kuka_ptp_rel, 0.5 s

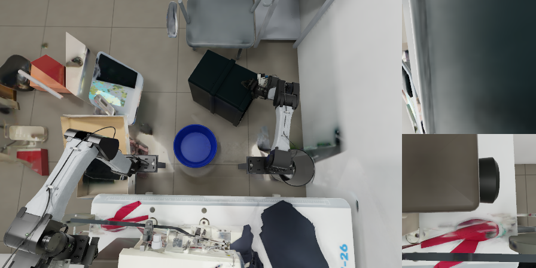R joints -13 76 98 -83 -5 -11, 272 -361 1032, 48 -2 -88, -2 -100 2, 92. L joints 170 185 107 19 -52 34, -494 267 436, -45 -72 -54, 25 48 -84, 89. Camera 18 -6 1705, -16 0 -99, -2 100 0

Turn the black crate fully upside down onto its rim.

L: PTP_REL {A1 3.16, A2 1.12, A3 3.32, A4 0.31, A5 1.47, A6 3.22}
L: GRIP(89.1)
